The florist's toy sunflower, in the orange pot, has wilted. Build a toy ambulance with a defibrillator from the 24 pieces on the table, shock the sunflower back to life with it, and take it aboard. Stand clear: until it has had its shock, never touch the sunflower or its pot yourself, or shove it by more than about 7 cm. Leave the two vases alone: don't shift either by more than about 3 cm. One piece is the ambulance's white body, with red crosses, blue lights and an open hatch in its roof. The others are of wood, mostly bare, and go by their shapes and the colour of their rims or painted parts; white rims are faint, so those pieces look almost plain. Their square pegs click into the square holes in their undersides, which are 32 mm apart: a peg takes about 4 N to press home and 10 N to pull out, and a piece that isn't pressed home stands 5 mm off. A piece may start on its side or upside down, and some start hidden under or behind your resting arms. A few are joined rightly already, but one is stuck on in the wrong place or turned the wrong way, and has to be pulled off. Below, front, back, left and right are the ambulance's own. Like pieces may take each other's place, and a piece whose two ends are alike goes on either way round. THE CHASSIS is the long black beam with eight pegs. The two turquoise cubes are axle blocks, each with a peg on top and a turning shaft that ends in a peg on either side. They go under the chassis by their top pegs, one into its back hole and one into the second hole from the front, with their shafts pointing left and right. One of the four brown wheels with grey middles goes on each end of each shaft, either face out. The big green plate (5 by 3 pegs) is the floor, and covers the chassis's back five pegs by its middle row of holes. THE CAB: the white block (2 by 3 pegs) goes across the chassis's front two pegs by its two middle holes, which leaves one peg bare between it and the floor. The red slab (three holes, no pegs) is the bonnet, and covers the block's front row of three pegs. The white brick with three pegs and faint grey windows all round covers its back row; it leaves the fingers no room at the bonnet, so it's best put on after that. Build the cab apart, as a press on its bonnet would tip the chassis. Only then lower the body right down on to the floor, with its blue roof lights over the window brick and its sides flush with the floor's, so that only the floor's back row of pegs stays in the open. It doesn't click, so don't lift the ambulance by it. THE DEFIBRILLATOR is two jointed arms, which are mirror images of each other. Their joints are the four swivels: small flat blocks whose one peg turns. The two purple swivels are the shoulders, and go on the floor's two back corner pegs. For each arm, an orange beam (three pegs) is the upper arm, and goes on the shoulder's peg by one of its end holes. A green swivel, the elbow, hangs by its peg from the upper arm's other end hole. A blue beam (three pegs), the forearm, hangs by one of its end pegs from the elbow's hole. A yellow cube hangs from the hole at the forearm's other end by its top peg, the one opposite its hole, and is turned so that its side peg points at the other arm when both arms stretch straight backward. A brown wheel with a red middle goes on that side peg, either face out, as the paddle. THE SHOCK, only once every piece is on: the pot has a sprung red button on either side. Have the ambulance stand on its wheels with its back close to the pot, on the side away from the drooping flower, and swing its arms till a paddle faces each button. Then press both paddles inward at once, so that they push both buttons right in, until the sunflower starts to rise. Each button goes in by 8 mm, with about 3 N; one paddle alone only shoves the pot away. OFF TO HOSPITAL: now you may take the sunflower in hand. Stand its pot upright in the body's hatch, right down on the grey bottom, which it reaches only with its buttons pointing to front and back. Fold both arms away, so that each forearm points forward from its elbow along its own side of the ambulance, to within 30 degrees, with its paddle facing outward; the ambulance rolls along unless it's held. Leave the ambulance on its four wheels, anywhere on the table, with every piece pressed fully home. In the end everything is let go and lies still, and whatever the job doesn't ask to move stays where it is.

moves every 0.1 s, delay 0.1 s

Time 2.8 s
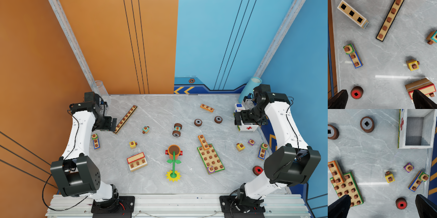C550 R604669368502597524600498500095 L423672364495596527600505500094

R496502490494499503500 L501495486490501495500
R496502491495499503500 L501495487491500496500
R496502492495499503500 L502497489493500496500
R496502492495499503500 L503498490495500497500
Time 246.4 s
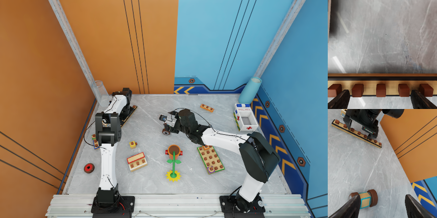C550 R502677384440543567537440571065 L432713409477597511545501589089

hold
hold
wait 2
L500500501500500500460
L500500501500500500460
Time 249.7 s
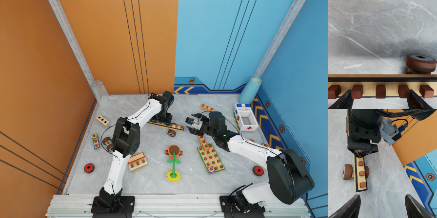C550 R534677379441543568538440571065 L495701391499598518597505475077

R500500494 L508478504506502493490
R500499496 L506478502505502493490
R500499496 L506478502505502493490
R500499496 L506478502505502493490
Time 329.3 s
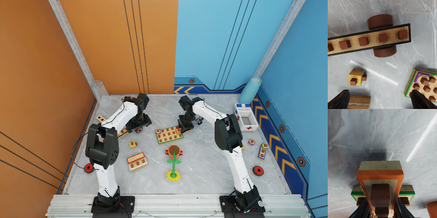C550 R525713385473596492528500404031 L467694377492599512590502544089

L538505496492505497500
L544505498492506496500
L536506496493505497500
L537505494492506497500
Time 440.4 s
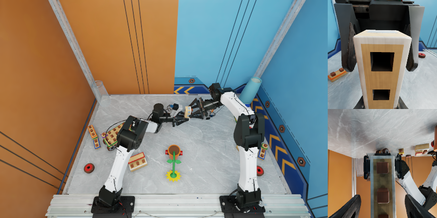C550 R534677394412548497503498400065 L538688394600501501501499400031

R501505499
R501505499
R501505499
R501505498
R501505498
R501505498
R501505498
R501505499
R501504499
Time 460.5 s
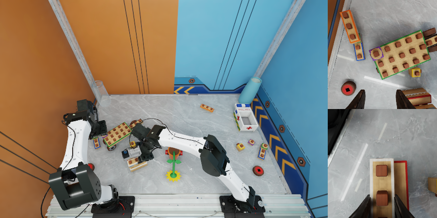C550 R464700332455588482459498591031 L418675359493594533596497527045

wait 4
R500504499
R500506499
R500509500500500499490
R501512500499500498490
R503516499499500497490
R504519499499500496490
R506522499498500495490
R507524498498500494490
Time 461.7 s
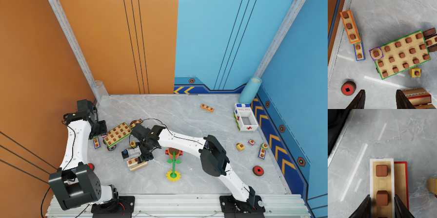C550 R464700332455588483460497591031 L418675359493594533596497527045

R507524498498500494490
R507524498498500494490
R504517499498500496490
R500511499498500498490
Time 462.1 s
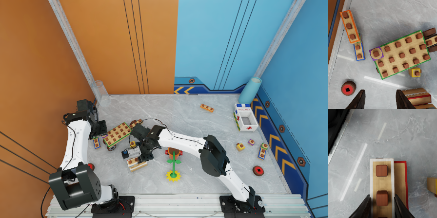C550 R464700332455588483460497591031 L418675359493594533596497527045

R500511499
R500511499
R501512498
R501513498498499498490
R502513498498499498490
R502513498498499498490
R502513498498499498490
R502513498498499498490
R502513498498499498490
R502513498498499498490
R501513498498499498490
R502513498498500498490
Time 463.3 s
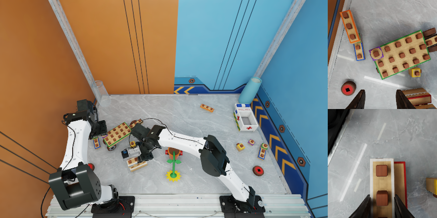C550 R464700332455588484460497592031 L418675359493594533596497527045

R502511498
R502509498
R502508498
R502508498
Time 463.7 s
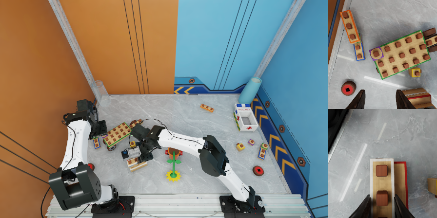C550 R464701332455588483460497592031 L418675359493594533596497527045

R502505498500499499490
R503502497500499501490
R503499497501499502490
R503497497502499502490
R503497497
R503497497
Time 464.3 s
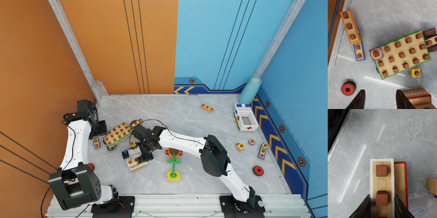C550 R464701332454587484460495591031 L418675359493594533596497527045

R503497497
R503497497
R503497498
R503497498
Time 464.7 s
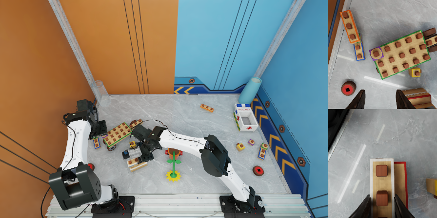C550 R464701332453587484459494591031 L418675359493594533596497527045

R502497498
R502497498
R502497498
R502497498
R502497498
R502497498
R502497498
R502497499
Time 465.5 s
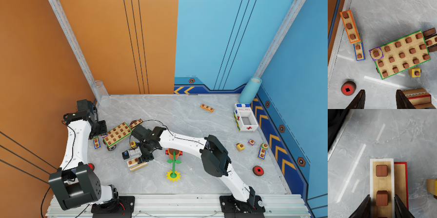C550 R464701332454587484459494591031 L418675359493594533596497527045

R501496501
R499495504
R498495504
R498495504
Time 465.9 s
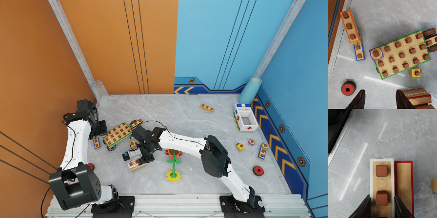C550 R465702330456588483458496591031 L418675359493594533596497527045

R498495505
R498494505
R497494505501501503490
R497494505
R497493505501501503490
R497493505501501503490
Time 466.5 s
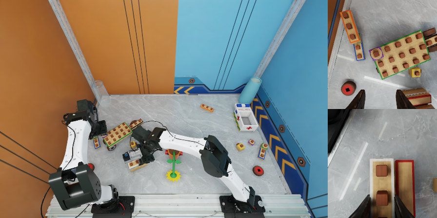C550 R465702330456588483458497591031 L418675359493594533596497527045

R496493505501501503490
R496493505501501503490
R496493505501501503490
R497492504
R498491502
R497493504
R495496507
R494498507
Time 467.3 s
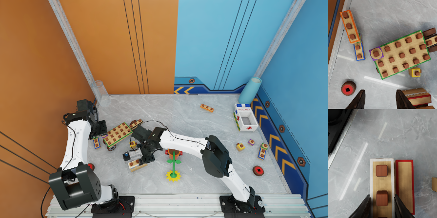C550 R466701330456588483458496591031 L418675359493594533596497527045

R494499507
R494499507
R494498507
R494498507
R494498507
R494498507
R494498507
R494499506
R495501504
R496502503
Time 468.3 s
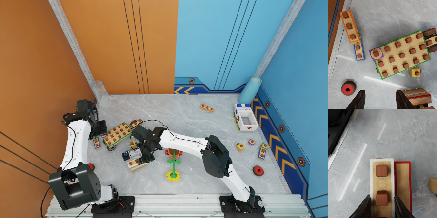C550 R465700330455588484458495591031 L418675359493594533596497527045

R496503503
R496502503
R496502503
R496503503
R496502503
R496502503
R496503502
R496502502
R496502503
R496503503
R496502503
R496502503
R496502503
R496502503
R496503503
R496503502
R497503502
R498504501
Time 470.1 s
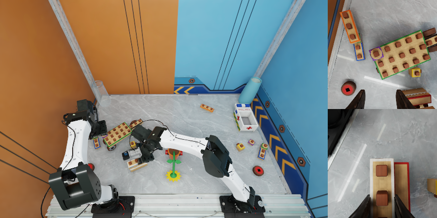C550 R464700331454587484458494591031 L418675359493594533596497527045

R498504501
R498504503
R498505504499501499490
R498505505
R500508505498502497490
R503513503497502496490
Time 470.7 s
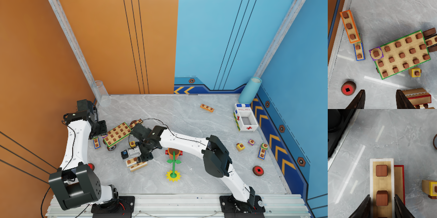C550 R463697332451586485458492591031 L418675359493594533596497527045

R505517502496502495490
R506517501497501495490
R505516500497501496490
R504514500497501496490
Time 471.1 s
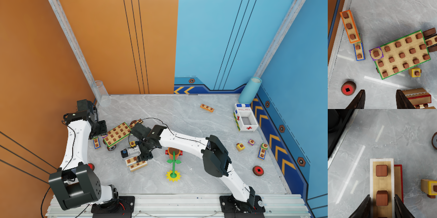C550 R463697332452587485459493591031 L418675359493594533596497527045

R504514500497501496490
R504513500498500496490
R503514500498500497490
R503514500498500497490
R503514500498500497490
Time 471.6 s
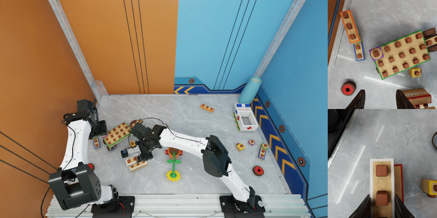C550 R463697332452587485459493591031 L418675359493594533596497527045

R503514500498500497490
R503514500498500497490
R503514500498500497490
R503513500498500497490
R503510500498500497490
R502505500
hold
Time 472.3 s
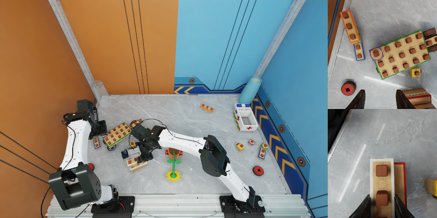C550 R463701332455588484459496591031 L418675359493594533596497527045

R501498499
R501498499
hold
hold
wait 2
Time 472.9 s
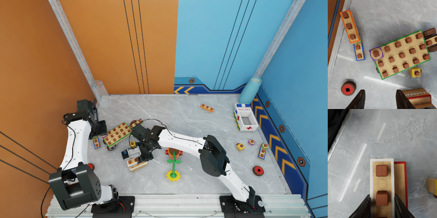C550 R464701332455588484459496591031 L418675359493594533596497527045

hold
hold
hold
hold
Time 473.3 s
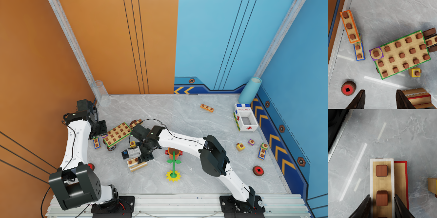C550 R464701332456588483459497591031 L418675359493594533596497527045

R499498500
R499499500
R500499499
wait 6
R501500498
R501501498
hold
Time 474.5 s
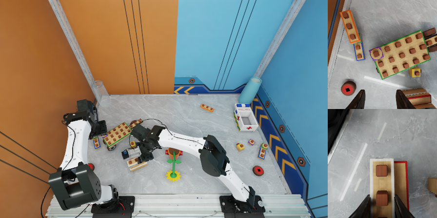C550 R464701332455588483459497591031 L418675359493594533596497527045

hold
R502499499
R501499499
hold
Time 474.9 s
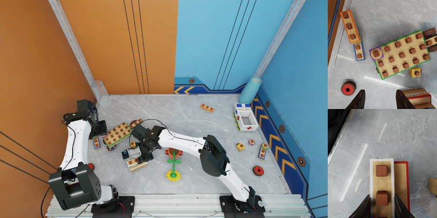C550 R464702332455588482459498591031 L418675359493594533596497527045

R501497501
R501497501
R500497501
R500496501
R499495502
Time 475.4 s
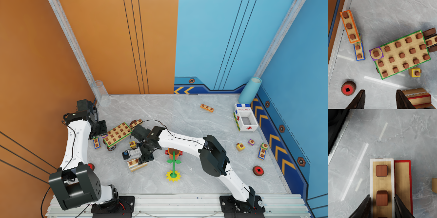C550 R465702331456588482459498591031 L418675359493594533596497527045

R499495502
R499495502
R499495502
R499495502
R499495502
R499495502
R499495502
R499495502
R499495502
R499495502
R499495502
R499495502
R499495502
R499495501
R499495501
R499496501
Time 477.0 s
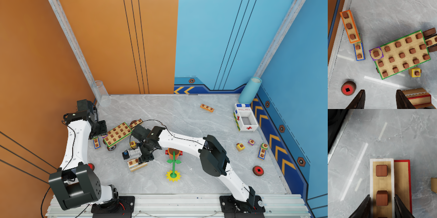C550 R465702332456588483459498591031 L418675359493594533596497527045

R500497501
R500497501
R500497501
R499498501
R498498501
R498498501
R498498501
R498498501
R498498501
R498498501
R498498501
R498498501
R498499501
hold
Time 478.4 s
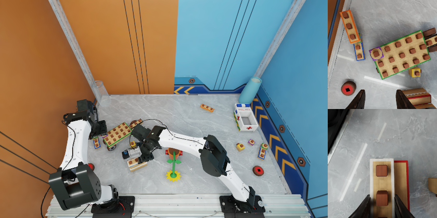C550 R464701332455588483459496591031 L418675359493594533596497527045

hold
R501502500
R501502500
R501502500
R501502500
R500502499
R500502499
R501502500
R501502500
R501502500
R500502499
R500502500
R500502500
R501502500
R501503499
R501503499
R501503499
R501503500
R501505500
R502507500
R502509499499499498490
R502512499
R502513498499499497490
R502515498498500497490
R503518498498500496490
R505522499498500495490
R507525498498500494490
R508527498498500493490
R508527497497500493490
R507527497497500493490
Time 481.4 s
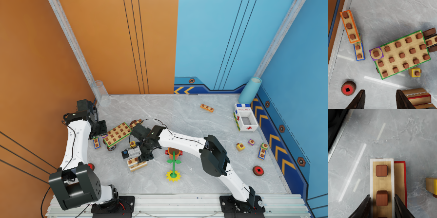C550 R464700333455588484460495591031 L418675359493594533596497527045

R504520497497500495490
R501514498498499497490
R501514498498499497490
R501515498498499497490
R502517497497499497490
R503518498497500496490
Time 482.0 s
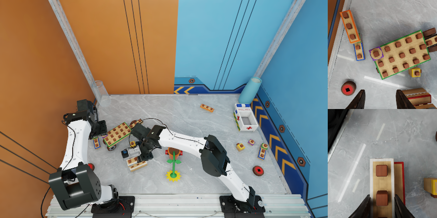C550 R463700333454588485460495591031 L418675359493594533596497527045

R503518497497499496490
R503518497497499496490
R503517497497499496490
R503518497497499496490
R503518496497499496490
R503518496497499496490
R503518496497499496490
R503518497497499496490
R503518497497499496490
R503518497497499496490
R503518497497499496490
R503518497497499496490
R503517496497499497490
R503514496497500497490
R503511497498500498490
R503511497498500498490
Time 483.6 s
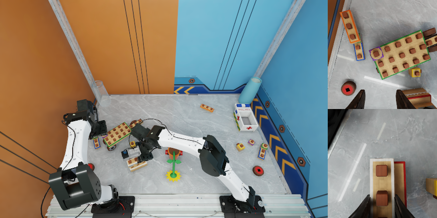C550 R463701333455588484459496591031 L418675359493594533596497527045

R503511497498500498490
R503511497498500498490
R503511497498500498490
R503511497498500498490
R503511498
R503507497499500499490
R503503496500500500490
R503500495501500501490
R503496496502500501490
R503497496
R503497496
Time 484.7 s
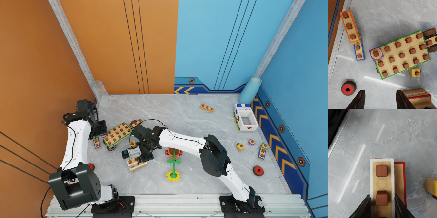C550 R464701333453587485459494591031 L418675359493594533596497527045

R503497496
R503497496
R503497497
R503497496
R503497497
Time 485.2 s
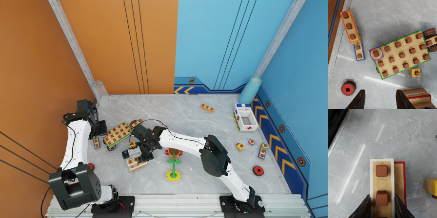C550 R464701333453587485459494591031 L418675359493594533596497527045

R503497497
R503497497
R503497497
R503497497
R503497497
R503497497
R503497497
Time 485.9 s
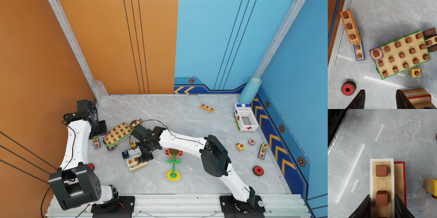C550 R464701333453587486459493591031 L418675359493594533596497527045

R502497497
R502497498
R501497499
R501497499
R501497499
R501497499
R501497499
R501497499
R501497499
R501496500
R500497500
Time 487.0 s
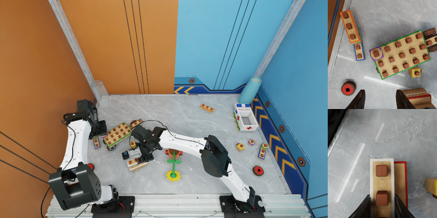C550 R464701332454588486459493591031 L418675359493594533596497527045

R500496500
R499497500
R498496502
R495494503501500503490
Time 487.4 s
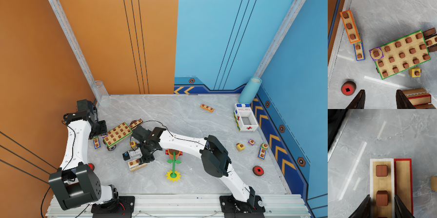C550 R465702331456589485459496591031 L418675359493594533596497527045

R495494503501500503490
R494494504501500503490
R493494504501500503490
R493494504501500503490
R493494504501500503490
R493494504501500503490
R493494504501500503490
R492494504501500503490
R492495505501500504490
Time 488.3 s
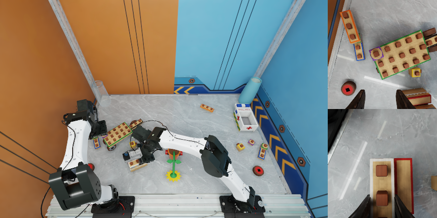C550 R466702331456589484459496591031 L418675359493594533596497527045

R493497504501500503490
R494500503
R494500503
R495500503
R495500503
R495501503
R495500503
R495501503
R495501503
R495501503
R495501503
R495500503
R495501503
R495500503
R495501503
R495500503
R495500503
R495501503
R495500503
R495500503
R495501503
R495501503
R495501503
R495501503
R495501503
R495501503
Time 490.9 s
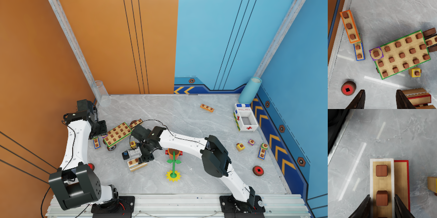C550 R465700331455588485459495591031 L418675359493594533596497527045

R496501503
R497503502
R499504501
R500504501
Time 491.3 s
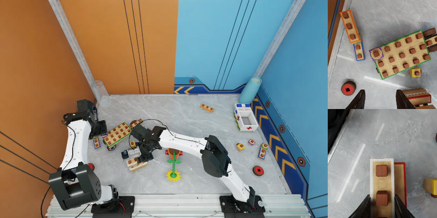C550 R464700332454588486459493591031 L418675359493594533596497527045

R500504501
R500504500
R500504501
R500504501
R500504501
R500504500
R500504500
R500504501
R500503500
R500503500
R500503500
R500503500
R500503500
R500503500
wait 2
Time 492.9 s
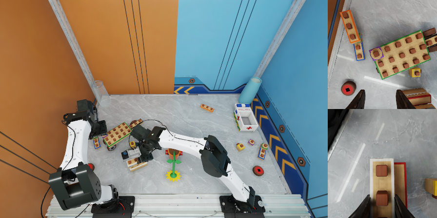C550 R463701332454588486459494591031 L418675359493594533596497527045

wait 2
R502500499
R503500498
R503500498
R504501498
R505501498
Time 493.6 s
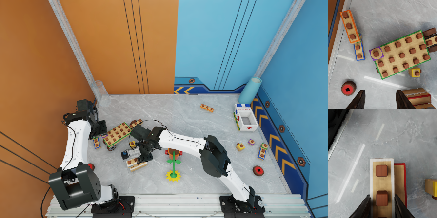C550 R463701332454587486459493591031 L418675359493594533596497527045

R505500498
R504499498
R504499498
R504498498
R504498499
R504498498
R504498498
R504499498
R504498498
R504498498
R504499498
R504498498
R504499498
R504499498
R504499498
R504499498
R504499498
R504498498
R504498498
